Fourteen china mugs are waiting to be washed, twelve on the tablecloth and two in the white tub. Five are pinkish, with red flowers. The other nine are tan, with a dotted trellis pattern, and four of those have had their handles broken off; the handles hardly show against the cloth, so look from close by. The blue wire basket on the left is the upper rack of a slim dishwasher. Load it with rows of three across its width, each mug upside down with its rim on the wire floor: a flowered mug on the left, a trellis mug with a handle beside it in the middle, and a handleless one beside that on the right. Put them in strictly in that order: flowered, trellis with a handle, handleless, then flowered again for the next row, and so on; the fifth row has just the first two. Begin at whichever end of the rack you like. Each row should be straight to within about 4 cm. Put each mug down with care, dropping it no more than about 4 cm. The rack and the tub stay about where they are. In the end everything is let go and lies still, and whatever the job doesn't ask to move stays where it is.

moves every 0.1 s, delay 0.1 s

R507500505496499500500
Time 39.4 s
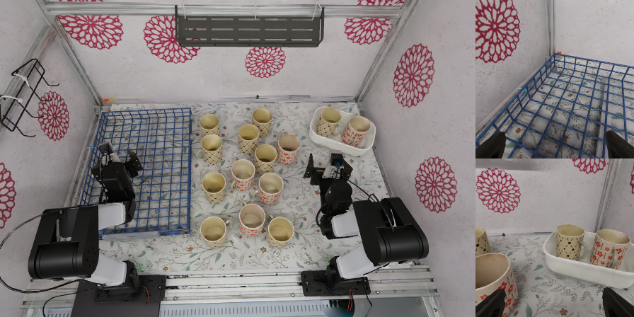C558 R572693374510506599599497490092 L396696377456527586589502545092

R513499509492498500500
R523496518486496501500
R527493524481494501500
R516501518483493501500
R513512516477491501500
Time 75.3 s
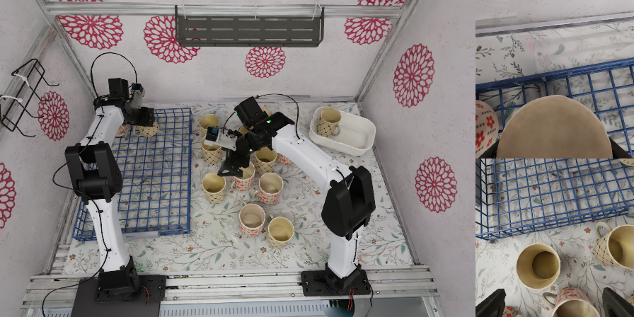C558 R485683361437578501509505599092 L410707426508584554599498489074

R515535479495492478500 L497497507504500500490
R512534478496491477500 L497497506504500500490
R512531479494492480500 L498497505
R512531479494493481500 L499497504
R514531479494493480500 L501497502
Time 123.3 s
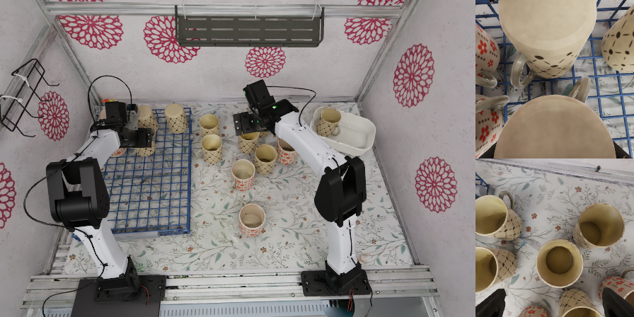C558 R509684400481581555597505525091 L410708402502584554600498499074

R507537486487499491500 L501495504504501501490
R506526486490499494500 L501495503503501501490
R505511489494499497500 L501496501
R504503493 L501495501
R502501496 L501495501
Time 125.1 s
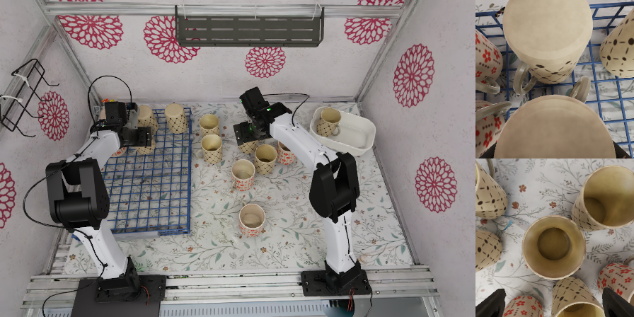C558 R512695396489589545597500526091 L410707404502582557600499498074

R500497500
hold
hold
hold
hold
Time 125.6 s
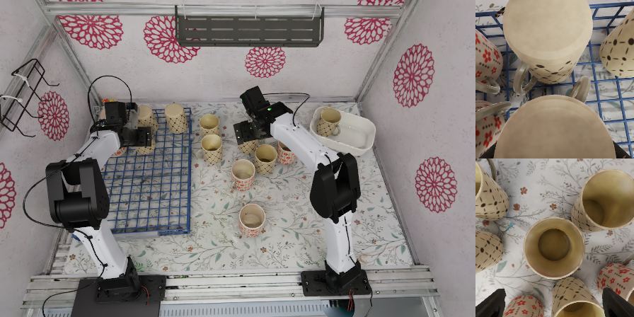C558 R511694396488588545597500526091 L410707404502582557600499498074

hold
R499510504501501500500 L500505500
R497519508503501501500 L500509500
R497531511502500500500 L500509499
R496536513 L500508500
R494535521500500500500 L500507500
R493540525498500499500 L500505501
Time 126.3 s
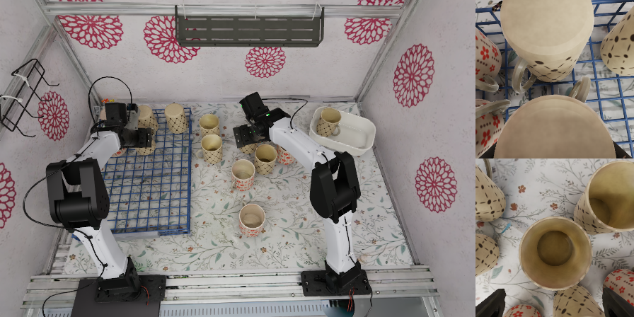C558 R511699398487587547597501526091 L410708403502582557600499498074

R492539529496500498500 L500505501500500500518
R494532531496500498500 L500505501500500500518
R496519522 L500499500500500500517
R498513512498499498500 L501496494
R500515502497499498500 L501487484496500499500
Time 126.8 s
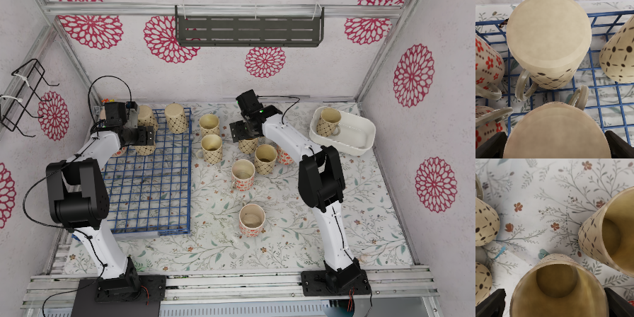C558 R508706408487587548597501525091 L410706405502580560600499498090

R500518500496499497500 L500478476495500499500
R500519500496499497500 L504475466495500496500
R500519500496499497500 L508479459494501493500
R500518500497499498500 L508496464491501493500
R500518500497499498500 L513510468489501488500
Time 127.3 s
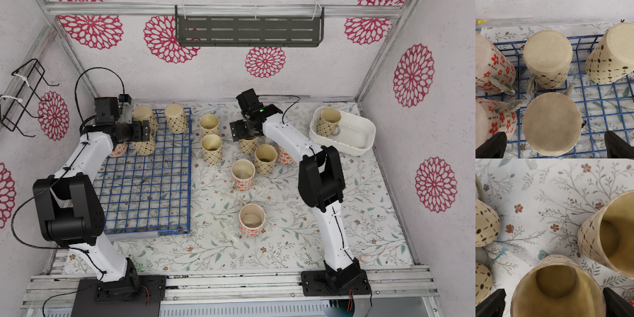C558 R508705408487587548597501525091 L411690400503575566600499497090

R500517501497499498500 L519518472488501483500
R500514500497500498460 L524518471488501478500
R500508500498500499460 L527510471490501476500
R499491502500500500460 L528503473491501476500
R499482505500500500460 L529502474492501475500
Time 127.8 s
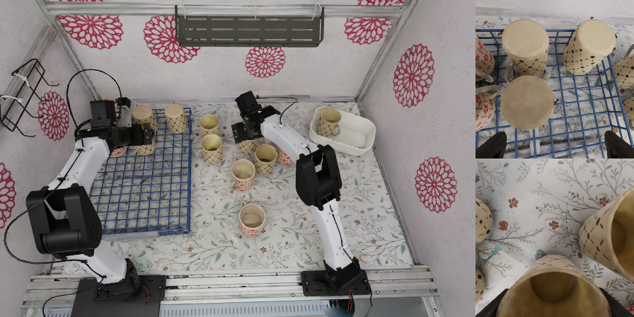C558 R508710408489588546597499526078 L418687394517575564598482494090

R497468502500500504460 L528505475491501477500
R496454499501500507490 L526508477491501478500
R496445497502501510490 L522508481491501480500
R495437495503502515490 L522506482492501481500
R493432493504503519490 L523504482493502481500
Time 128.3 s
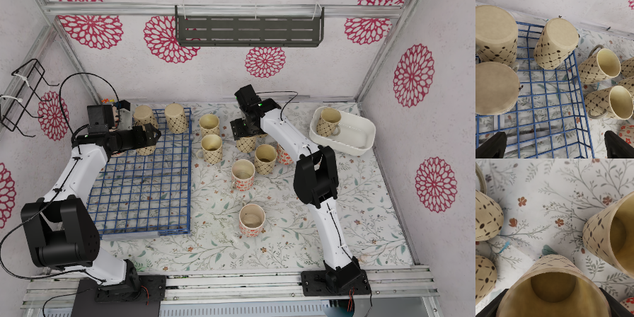C558 R507704407485590541596503527078 L426684388534569563592461493090

R493433490504503520490 L521504483493501482500
R491425487506503525490 L524501483494502480500
R491429491508503522490 L519504486494502484500
R489429490509503525490 L522503485494502483500
R486433490509503528490 L525501484494502481500
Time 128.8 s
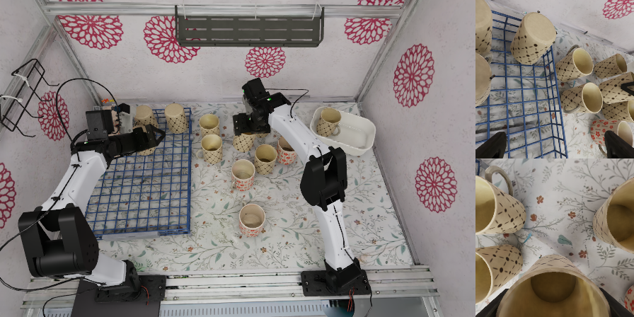C558 R506695403472589536595521522078 L432680384546562563583446492090

R485436487507503532490 L529499481494503478500
R483434486508503535490 L532497481494503476500
R481429488509503537490 L533495481494504476500
R479426488511503538490 L533495482495504476500
R478425488511503538490 L532494483495504476500
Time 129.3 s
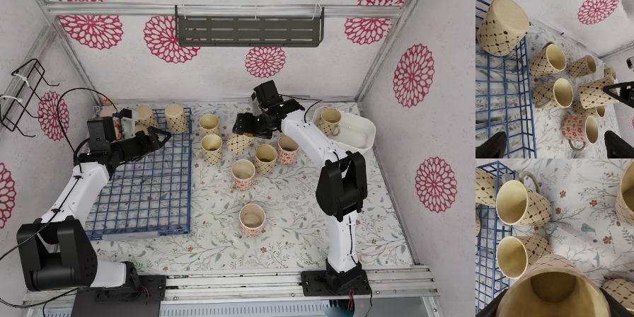C558 R504689395451580535587547514078 L441677379560550563569429491090

R478426487512502539490 L532494483495504476500
R478427487512502539490 L531492484495503475500
R479428487512501540490 L531491485495503476500
R480427487512501540490 L530490485495503476500
R481426487513501540490 L529489486496504476500
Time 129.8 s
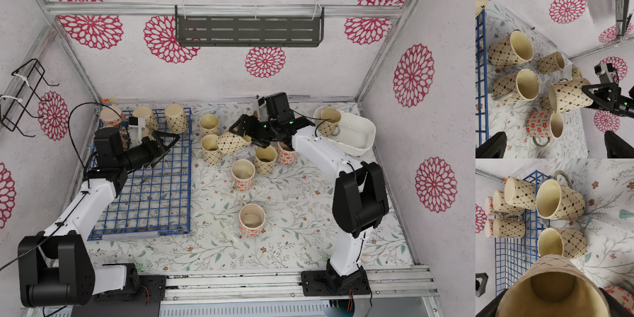C558 R499683388431561538568573506078 L451672373572532562548413489090

R485428492514500532490 L520494491496503482500
R485427490515500532490 L520493491496503482500
R485426487515500534490 L521492490496503482500
R486429482515500535490 L524494487496503481500
R488431484515499530490 L518496491495502485500
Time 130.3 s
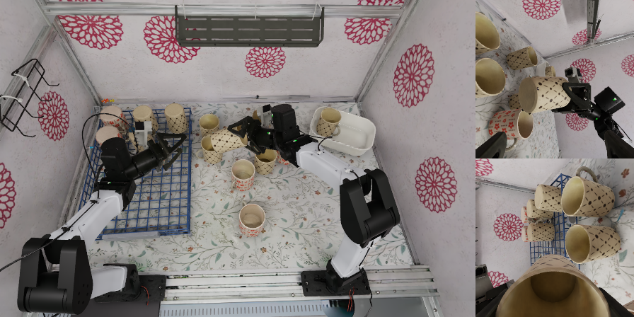C558 R496680385419540543544590499078 L460667369579514560527405486090

R486429485516498528490 L514495494496501486500
R489429488517498523490 L507498498496500491500
R491431486517498523490 L508502498495500491500
R493435484517498522490 L509505498494500492500
R494438483516498521490 L510507498494500492500
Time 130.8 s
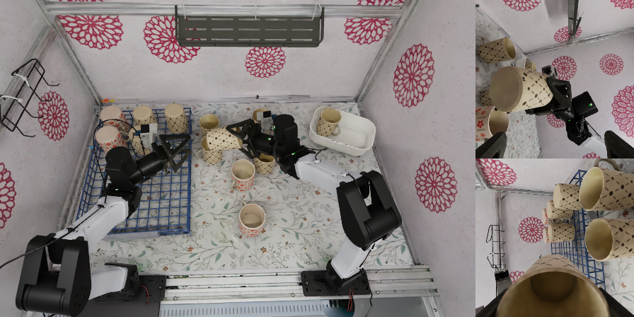C558 R493677383415525546527596497078 L465662366582501558513402484090

R494439484516498519490 L508510499494499493500
R495438485517498519490 L506511500493499494500
R496439485517499519490 L506512501493499494500
R497443484516500519490 L507513501493499494500
R497445485515500517490 L507514502492499494500
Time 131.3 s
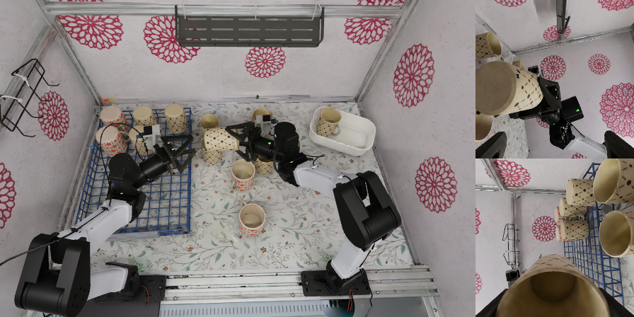C558 R492675380413515546515599497078 L468659363582493557505402482090

R499446488515500515490 L504517504492499496500
R500446492516500513490 L502518506492499498500
R502448493515501511490 L500520507492499500500
R502452493514501510490 L501521506491499500500
R502454493514501509490 L501522506491499500500
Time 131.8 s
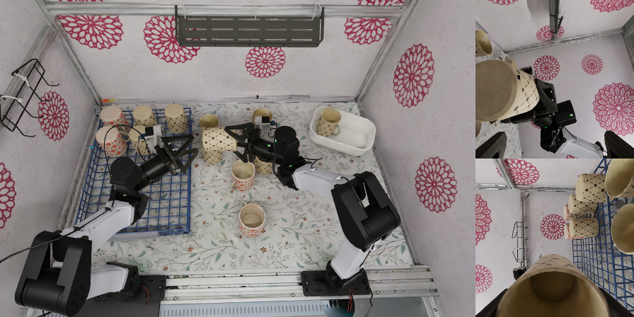C558 R491673379412509546509600499078 L469658363582489556500402481090

R502456492514500509490 L501522506491499501500
R502460493513500508490 L501520505492500501500
R501470496510500506490 L501513503494500501500
R500483498506500503490 L501508501496500500500
R500496500 L501505500
